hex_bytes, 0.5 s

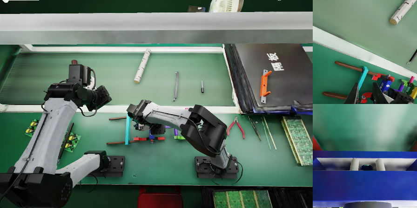R 21 737 175, 35 94 2, -4 0 100, 12. L -232 595 266, 19 93 32, 85 -32 43, 23. Camera 773, -1 92 38, 100 2 0

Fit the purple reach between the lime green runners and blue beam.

87680D7D58137F3805FFF800800800800800800BEE
